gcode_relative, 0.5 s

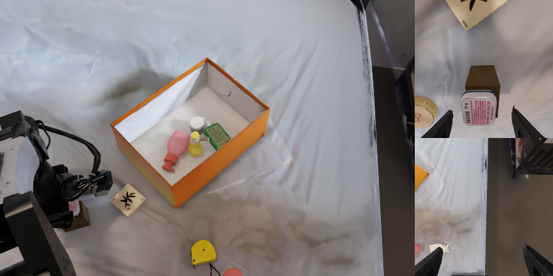R 276 -275 322, 48 0 -88, 2 -100 1, 92. L 215 386 75, -2 -1 -100, -89 -45 2, 66. Camera -13 50 815, 51 9 -85, 17 -98 0

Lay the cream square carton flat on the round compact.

T2 G91 G1 X-3.5 Y-16.0 Z71.9 A0.8 B-4.3 C25.2 S66.7
